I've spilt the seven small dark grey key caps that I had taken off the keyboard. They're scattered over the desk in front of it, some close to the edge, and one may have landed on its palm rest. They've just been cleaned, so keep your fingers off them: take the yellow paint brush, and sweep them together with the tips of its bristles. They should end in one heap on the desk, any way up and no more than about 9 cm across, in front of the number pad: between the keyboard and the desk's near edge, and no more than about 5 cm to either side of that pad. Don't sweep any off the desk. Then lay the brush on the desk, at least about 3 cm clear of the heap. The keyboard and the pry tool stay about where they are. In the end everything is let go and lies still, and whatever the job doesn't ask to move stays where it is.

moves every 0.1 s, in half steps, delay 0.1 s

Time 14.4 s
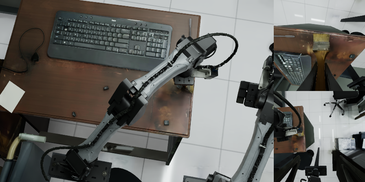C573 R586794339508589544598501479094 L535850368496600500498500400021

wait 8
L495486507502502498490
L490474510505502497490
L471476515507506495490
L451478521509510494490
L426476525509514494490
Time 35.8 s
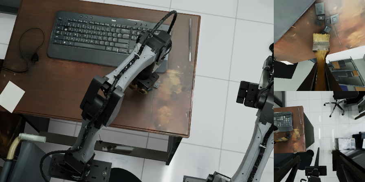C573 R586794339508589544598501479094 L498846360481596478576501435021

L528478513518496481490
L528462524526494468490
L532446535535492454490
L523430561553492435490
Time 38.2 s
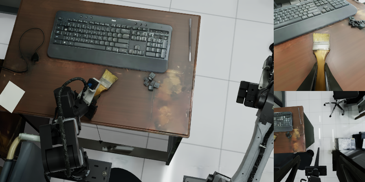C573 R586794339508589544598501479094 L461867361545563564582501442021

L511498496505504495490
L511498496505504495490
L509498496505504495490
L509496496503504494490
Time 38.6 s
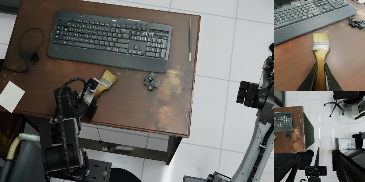C573 R586794339508589544598501479094 L462867361545562564581501442021

L509496498503504496490
L506496499
L504496501
L502496502
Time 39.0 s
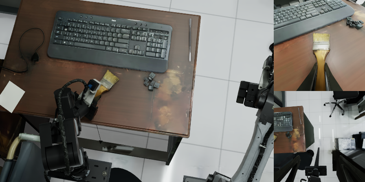C573 R586794339508589544598501479094 L462867360547561564581500441021

L501496504
L501496504
L499498504
hold
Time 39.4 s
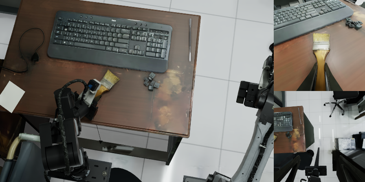C573 R586794339508589544598501479094 L463867360547560564580500441021

hold
hold
hold
L500498502500500500532
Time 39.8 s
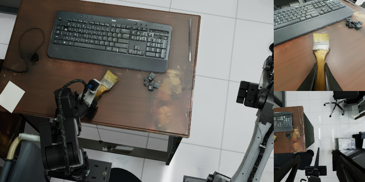C573 R586794339508589544598501479094 L463867360547560564580500441021

L500498502500500500532
L500498500500500500525
hold
hold
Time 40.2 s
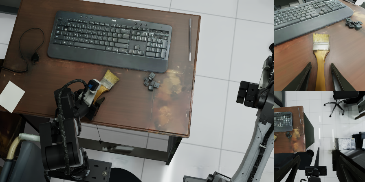C573 R586794339508589544598501479094 L463867360548560564580500441051

hold
L499510473477498502500
L496522446456496506500
L491486439446496514500
L486458436440496525500
L486422453450498529500
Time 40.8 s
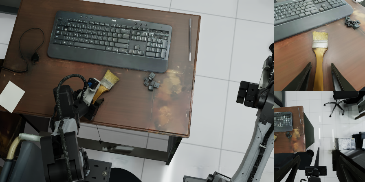C573 R586794339508589544598501479094 L462863358545568558581496442051

L487412463454500530500
L490434478467500522500
L495450495483500517500
L496486489488500512500
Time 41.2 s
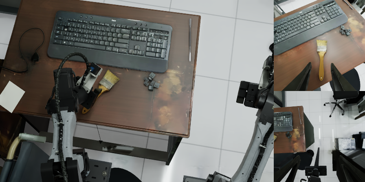C573 R586794339508589544598501479094 L462842361538577551580500441051

L494504487490500508500
L492510488491498506500
L491508492493498507500
L491506494495498507500
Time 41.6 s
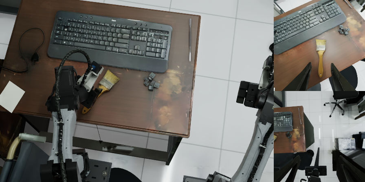C573 R586794339508589544598501479094 L462842359538579548580499440051

L490506498497498507500
L492504499
L496502501
hold
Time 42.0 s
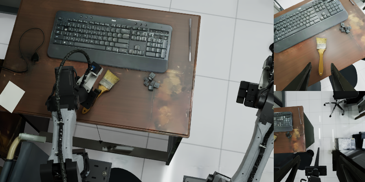C573 R586794339508589544598501479094 L461843359535581548581500441051

hold
hold
hold
hold
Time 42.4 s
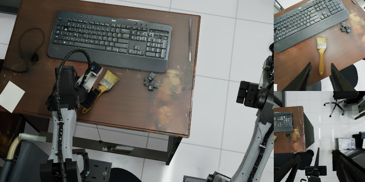C573 R586794339508589544598501479094 L461843359534581547581500441051

hold
hold
hold
hold
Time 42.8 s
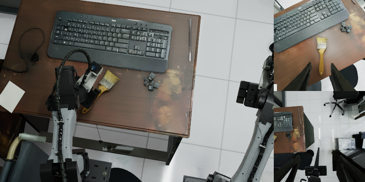C573 R586794339508589544598501479094 L461843359534581547581500441051

hold
hold
hold
hold
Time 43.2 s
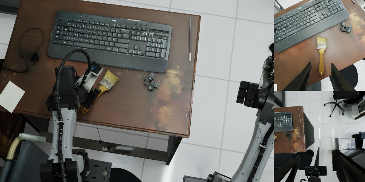C573 R586794339508589544598501479094 L461843359534581547581500441051

hold
hold
hold
hold
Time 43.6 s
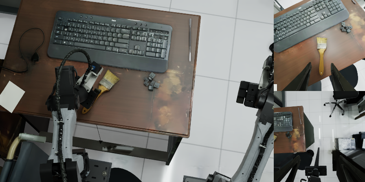C573 R586794339508589544598501479094 L461843359534581547581500441051

done
